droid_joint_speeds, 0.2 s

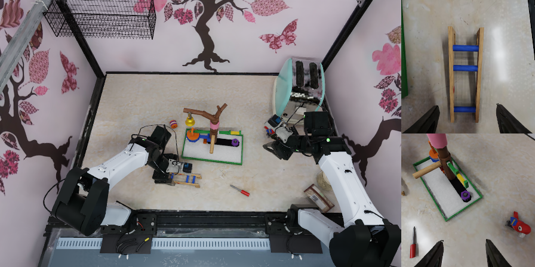R joints 1 62 50 -48 -31 -40, 258 -213 180, 43 52 -74, 76 -65 -1, 51. L joints -26 81 43 -47 23 73, 176 144 51, -8 -39 -92, -99 16 2, 69. Camera -120 42 918, 49 0 -87, 0 -100 0

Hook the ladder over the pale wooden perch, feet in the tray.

[0.00, 0.00, 0.00, 0.00, 0.00, 0.00, 0.45, 0.01, 0.00, 0.01, -0.02, -0.01, 0.00, 0.26]
